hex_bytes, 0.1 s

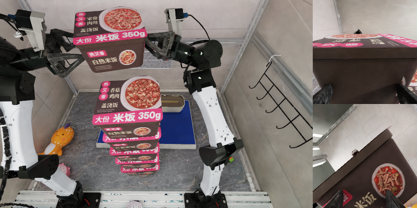R -33 222 431, -94 -35 0, -22 58 78, 58. L -213 224 394, 96 -11 25, 26 10 -96, 88. Camera 875, 0 77 64, 100 0 0

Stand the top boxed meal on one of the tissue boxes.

7F188F7E98147F97D26247997AC7F97FB7E0839129
